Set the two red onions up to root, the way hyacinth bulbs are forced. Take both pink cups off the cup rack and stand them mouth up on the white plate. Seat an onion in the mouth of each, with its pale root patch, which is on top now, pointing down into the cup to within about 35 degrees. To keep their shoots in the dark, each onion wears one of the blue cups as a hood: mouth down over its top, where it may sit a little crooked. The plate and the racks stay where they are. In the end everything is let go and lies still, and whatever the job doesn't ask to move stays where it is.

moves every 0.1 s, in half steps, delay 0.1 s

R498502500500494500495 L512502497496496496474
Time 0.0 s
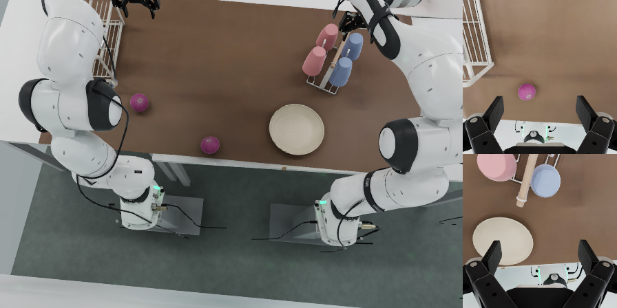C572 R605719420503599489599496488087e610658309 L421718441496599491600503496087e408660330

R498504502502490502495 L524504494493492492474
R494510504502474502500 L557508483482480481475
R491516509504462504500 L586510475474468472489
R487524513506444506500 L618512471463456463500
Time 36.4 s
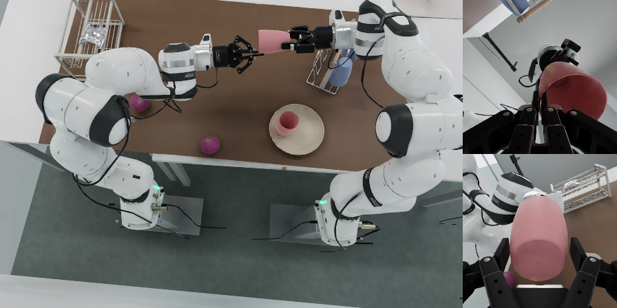C572 R539720422400509496500541591077e610660319 L528726413600492503493444583006e415660327

R514504501 L485502517504496502494
R526504504 L483502519504496502494
R557500506 L483504519504496502494
R585496507 L485504515504496502494
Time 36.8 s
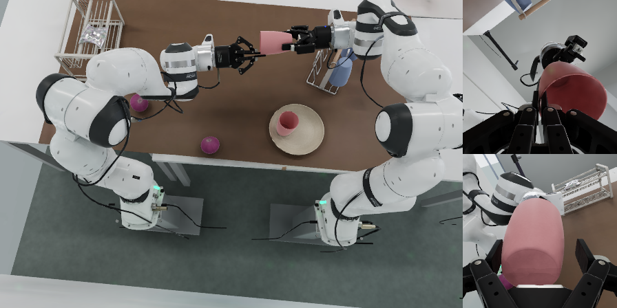C572 R539720422400509495499541591082e610660319 L529725413600492503493444583006e415660327

R616494523 L496510506510502503494
R636492539 L508512497515508507494
R644498569 L531524488527524514494
R644504591 L551536482540536519494
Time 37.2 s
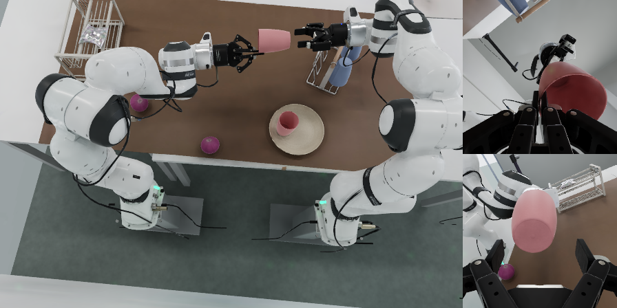C572 R552719425400509496500541591082e613660320 L528725415600492503493442581006e415660327

R628508600 L571546480550548524494
R614512601494496500500 L587556479558556526494
R585510580494496500500 L598562476562562527494
R561504557494496498500 L604562476564564527494
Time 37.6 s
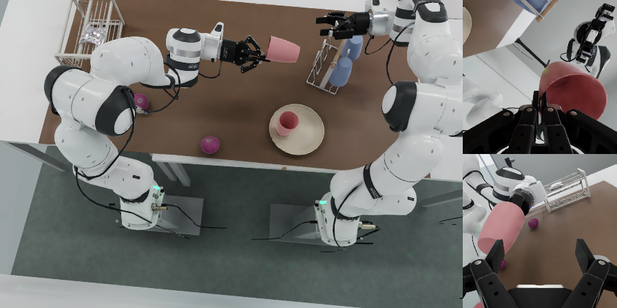C572 R574720440400508498501539592082e619667334 L535730410597509478521424562006e418663336

R535498531494496498500 L605562478564564527494
R519490511494496498500 L603560478566564527494
R512486499494498498500 L601560480566564527494
R512486495494500498500 L599560480566564527494
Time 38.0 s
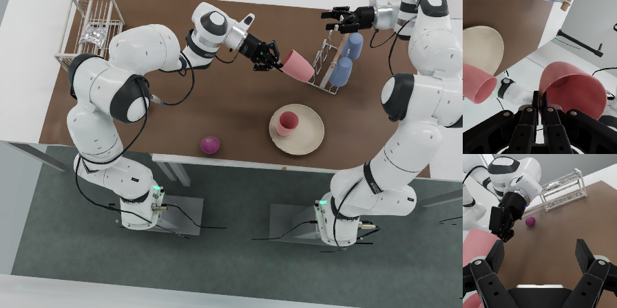C572 R578722446400508496499539592082e622671341 L548739405582536456549416523006e425669347

R511488493494500498500 L599560480564564527494
R511488493492500499500 L599560482562562527494
R509490493494500498500 L595560481560562529494
R508492495 L588558475560562529494
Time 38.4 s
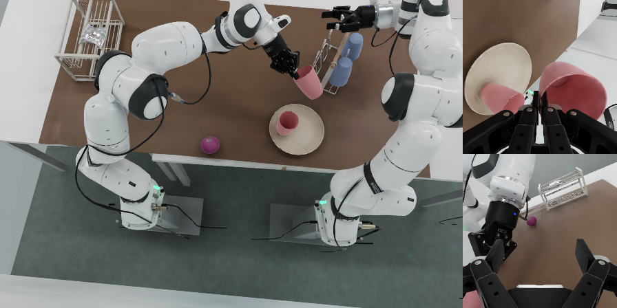C572 R579722446400509495499540592082e622672341 L559745401562560450560422481006e435676353

R504494496 L574558466559562531494
R500496496 L563556461559560533494
R498496496 L550552452561560535494
R498498496 L542548445563560535494
